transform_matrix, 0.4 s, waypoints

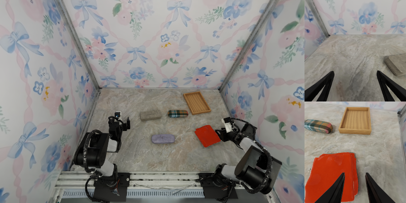R 285 -392 64, 72 23 -66, 29 -96 -2, 46. L 367 298 71, 95 3 -31, 2 -100 -2, 93. Camera -126 88 875, 63 -1 -77, 0 -100 2
right matrix: 0.631 0.291 0.719 0.285 0.178 -0.957 0.231 -0.392 0.755 -0.017 -0.656 0.064; gripper: 0.046
left matrix: 0.315 0.021 0.949 0.367 -0.017 -0.999 0.028 0.298 0.949 -0.025 -0.315 0.071; gripper: 0.093

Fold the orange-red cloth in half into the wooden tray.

right matrix: 0.611 0.352 0.709 0.295 0.220 -0.936 0.275 -0.389 0.761 -0.012 -0.649 0.016; gripper: 0.045
